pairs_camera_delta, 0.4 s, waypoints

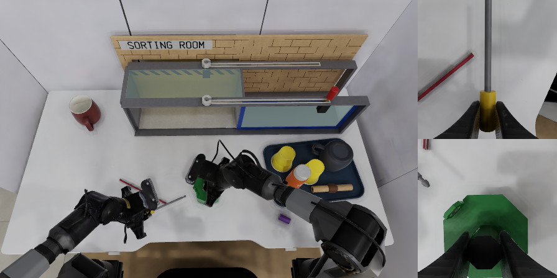R -1 139 805, -33 31 89, 36 -83 43, 24. L -183 216 777, 26 31 91, 42 82 -40, 13. Camera 868, 1 -45 -89

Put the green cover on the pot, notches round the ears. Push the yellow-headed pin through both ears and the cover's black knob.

R: position x=+0 y=-1 z=-2 rotation rx=-0.1 ry=+0.0 rz=+0.0 grip=+21 | L: position x=-2 y=-1 z=-4 rotation rx=+0.1 ry=+0.0 rz=+0.0 grip=-13
